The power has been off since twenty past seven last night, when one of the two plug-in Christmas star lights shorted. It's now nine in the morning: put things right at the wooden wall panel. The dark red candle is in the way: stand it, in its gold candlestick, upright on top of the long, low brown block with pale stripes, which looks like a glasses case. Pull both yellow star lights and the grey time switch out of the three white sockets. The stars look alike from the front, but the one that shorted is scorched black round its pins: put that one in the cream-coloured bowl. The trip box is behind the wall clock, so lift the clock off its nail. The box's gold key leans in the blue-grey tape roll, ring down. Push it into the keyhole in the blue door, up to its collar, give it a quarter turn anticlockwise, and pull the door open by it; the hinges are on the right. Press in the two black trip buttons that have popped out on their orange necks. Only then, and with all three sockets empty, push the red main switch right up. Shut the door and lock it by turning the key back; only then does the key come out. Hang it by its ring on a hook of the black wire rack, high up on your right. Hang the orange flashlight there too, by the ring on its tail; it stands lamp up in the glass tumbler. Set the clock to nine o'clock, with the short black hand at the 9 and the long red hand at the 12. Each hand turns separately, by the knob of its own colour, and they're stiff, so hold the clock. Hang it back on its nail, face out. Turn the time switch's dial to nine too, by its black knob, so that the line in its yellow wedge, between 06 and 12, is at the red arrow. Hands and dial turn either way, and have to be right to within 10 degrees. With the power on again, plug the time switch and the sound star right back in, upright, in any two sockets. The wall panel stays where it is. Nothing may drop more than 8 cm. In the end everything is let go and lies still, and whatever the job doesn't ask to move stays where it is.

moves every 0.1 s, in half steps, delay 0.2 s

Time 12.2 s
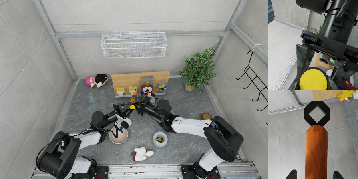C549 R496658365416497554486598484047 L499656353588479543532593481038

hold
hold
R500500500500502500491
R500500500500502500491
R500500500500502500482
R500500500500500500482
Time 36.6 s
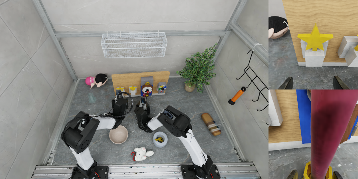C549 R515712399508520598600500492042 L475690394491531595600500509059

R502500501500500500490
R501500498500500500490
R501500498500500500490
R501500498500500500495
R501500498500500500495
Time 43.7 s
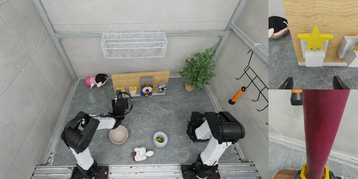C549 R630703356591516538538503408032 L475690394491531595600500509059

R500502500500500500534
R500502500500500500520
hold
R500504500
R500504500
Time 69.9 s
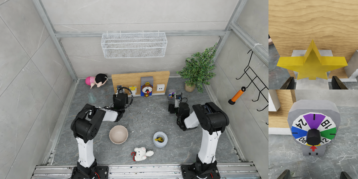C549 R572713399491535593600501509066 L475694407492529595600501508051

L500500500500500500482
L500502500500500500483
L501502498500500500485
L501500498500500500491
L501502498500500500491
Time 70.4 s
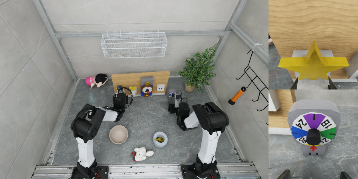C549 R572713399491535593600501509066 L474693407492529595600501508034

L501502498500500500491
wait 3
L499498497496500500490
L500496496491500499490
L500498493491500499490
L501498491491500499490
L500498488494500499490
L499498486494500499490
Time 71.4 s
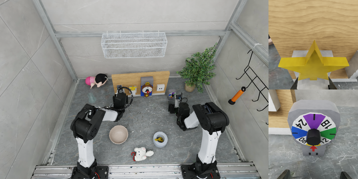C549 R572713399491535593600501509066 L474693407492530595600501508034

L498498480494500499490
L498498476494500499490
L498500471494500499490
L499500469
L497500468
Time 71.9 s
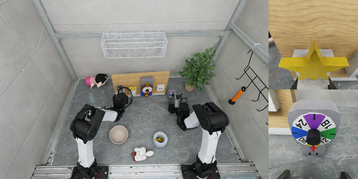C549 R572713399491535593600501509066 L474693406492530595600501508034

L498500467
L498498471
L498498471
L498498471
L497494473
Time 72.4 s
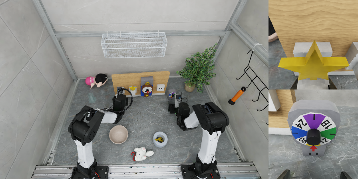C549 R572713399491535593600501509066 L475694403493532595600502507034

L498486480
L496480486502496497490
L494480490502496497490
L494482490
L494482490
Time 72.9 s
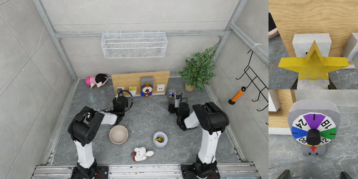C549 R572713399491535593600501509066 L475696401493533594600503506034

L498484492
L499492495
L499502497
L499506497
L498504499
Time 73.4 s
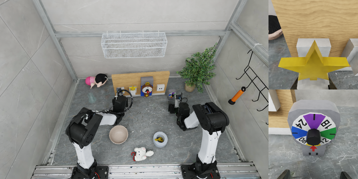C549 R572713399491535593600501509066 L474693400492532594600501508034

hold
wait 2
R485492489500490500500 L502500480
R471482479502480501500 L504500461
R445462459505460503500 L514498451503514499490
R424448447510446503500 L525488457506526497490
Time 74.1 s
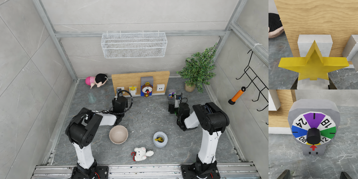C549 R572712398489535593599501511066 L474695397492534594600502508034

R399438442511430504500 L538484457512546495490
R381432443512420502500 L556480454514566496490
R363432458512412502500 L568476449518580497490
R353436467511408502500 L578470448521588496490
R356440486509414501500 L580466445524590495490
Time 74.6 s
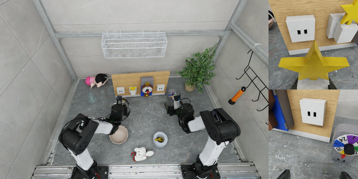C549 R556699389453527584588503548066 L479697384517534592598500482034

R361442497508420502500 L583466439524592495490
R387458495506434501500 L576466444524584495490
R411480495503444499500 L566466450521572496490
R446512490495464497500 L548470465518552497490
R468522491493478496500 L532476477514534499490
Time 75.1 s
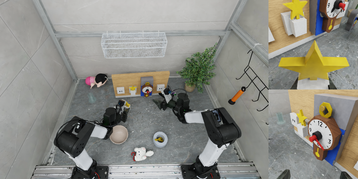C549 R532684390420517558558499581066 L490695375558528577580499440034

R483522493495488497500 L519482488513520498490
R488518498497492498500 L510484494510512499490
R490516501499494497500 L505484499510508499490
R489516503499494497500 L504486500509508501490
R491512504 L503488499507506500490
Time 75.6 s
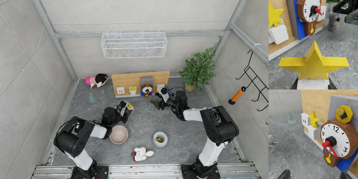C549 R530685388416519551552500586066 L493694372567525570572500431034

R494504503 L502492501505504499490
L502494501
hold
hold
L499506502
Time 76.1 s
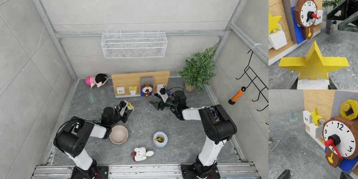C549 R529687388415520549550500587066 L494692372569522569570502429034

L499506502
L499506502
L499506502
L499506502
L500506500
L500504500
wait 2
L479508513497488501490
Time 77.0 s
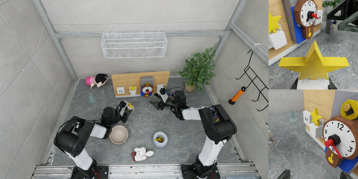C549 R528687389415520549550500587066 L494692372569522569570502429034

L460514525497478501490
L422524548496458500490
L392532563496444500490
L367538576494430499490
L352536586497422498490
L345534589497416498490
L344524595499414497490
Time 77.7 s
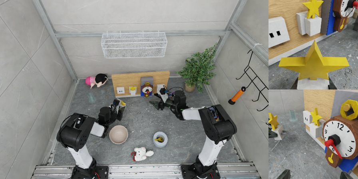C549 R528687389415520549550500587066 L474701384542528586590502456034

L360510591505422496490
L374508580506430497490
L411516555505450496490
L443522539504468498490
L471524527504482498490
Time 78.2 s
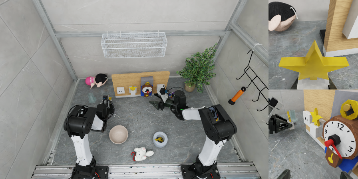C549 R528687389415520549550500587066 L449709399500530595600503500034

L485522522505490499490
L490514517506492497490
L492508514508494498490
L492504509505494499490
L493504505
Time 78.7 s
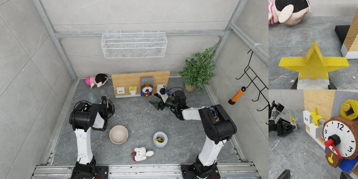C549 R528687389415520549550500587066 L446714402494529595600502505034

L494504503
L494504503
L494504503
L494504503
L495504501
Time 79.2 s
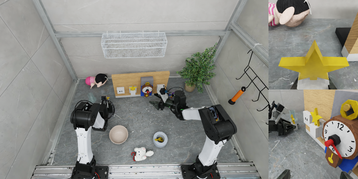C549 R528687389415520549550500587066 L446714403493528596600502506034

L497504501
L498504499
L500504500
L500504500
L500504500
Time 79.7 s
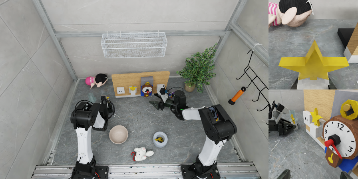C549 R528687389415520549550500587066 L445714403492527596600502508034

L501504498
L501504498
L501504498
L501504498
L501504498
L501504498
L501504498
L501504498
L501504498
L501504498
L501504498
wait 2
L501504498498502499524
L501504498498502499524
L500502500498500499517
L499494502
L499490502
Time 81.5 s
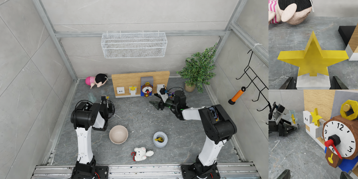C549 R528687389415520549550500587066 L445716403491530595600502508057

L499488502
L502482480
L503476458
L506466434
L508456426507500500500
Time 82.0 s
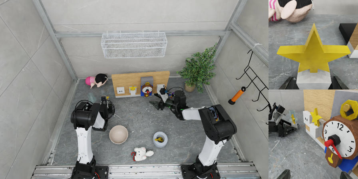C549 R528687389415520549550500587066 L445717400491531595600502508058

L519432446510500499500
L527414469513500498500
L547406495511498497500
L561420503
L595444506
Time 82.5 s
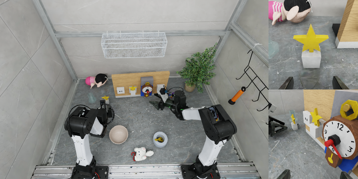C549 R528687389415520549550500587066 L448705390493527596600501507058

L618452512493496500500
L633458509493492500500
L634462508493490500500
L626464505495486501500
L619476506494486503500
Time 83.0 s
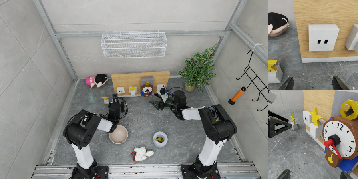C549 R528687389415520549550500587066 L477693393498527596600499502058

L590494503492486507500
L569500500492486507500
L529504498492488507500
L506506497494490506500
L493506496497492505500
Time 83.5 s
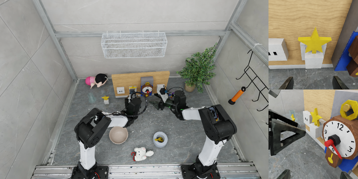C549 R528687389415520549550500587066 L498688396496528596600498505058

L495504497498494503500
hold
hold
hold
L504496500
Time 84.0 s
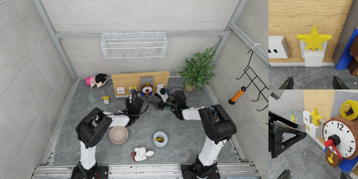C549 R528687389415520549550500587066 L497690395492530595600500508058

L504496500
L504498500
hold
hold
hold
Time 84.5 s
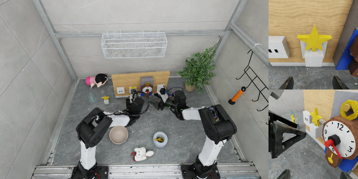C549 R528687389415520549550500587066 L498689395492530595600501508058

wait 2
L496506519
L494514538
L491520555
L491518564502502501500
L493510565
L499502562504504500500
L502494540504506500500
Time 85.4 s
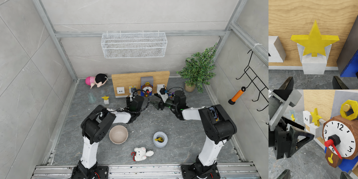C549 R528687389415520549550500587066 L497694404490531595599501510058

L501494522504506500500
L499494509503506499500
L500494507
L499496506
L499494506
